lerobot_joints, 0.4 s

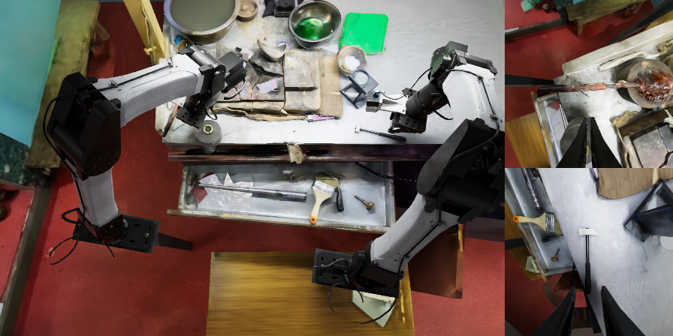R joints -11 118 95 -67 -7 -94, 390 -362 74, 2 12 -99, 99 -11 0, 36. L joints -33 116 88 -72 -24 -116, 326 181 78, 10 43 -90, 98 -17 3, 7. Camera -16 -50 792, 29 5 -95, 17 -99 0
{"right_j1.pos": -10.6, "right_j2.pos": 117.9, "right_j3.pos": 94.9, "right_j4.pos": -67.1, "right_j5.pos": -6.7, "right_j6.pos": -94.4, "right_grip.pos": 38, "left_j1.pos": -33.2, "left_j2.pos": 116.0, "left_j3.pos": 88.4, "left_j4.pos": -72.0, "left_j5.pos": -24.1, "left_j6.pos": -116.0, "left_grip.pos": 8}

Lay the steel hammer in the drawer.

{"right_j1.pos": -10.1, "right_j2.pos": 117.9, "right_j3.pos": 95.6, "right_j4.pos": -68.0, "right_j5.pos": -5.9, "right_j6.pos": -94.6, "right_grip.pos": 37, "left_j1.pos": -32.8, "left_j2.pos": 116.5, "left_j3.pos": 87.6, "left_j4.pos": -73.7, "left_j5.pos": -26.6, "left_j6.pos": -116.3, "left_grip.pos": 9}
